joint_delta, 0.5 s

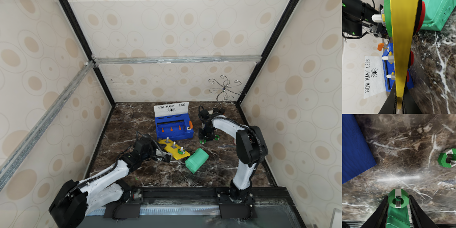R joints 21 106 76 -57 -2 27, 322 -174 72, 3 6 -100, -11 -99 -7, 39. L joints -37 57 25 1 11 78, 235 84 151, 55 -66 -51, -56 17 -81, 8. Camera -135 40 883, 65 1 -76, 0 -100 -1

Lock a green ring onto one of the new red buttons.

R550468574400419435486 L521504463539525655492
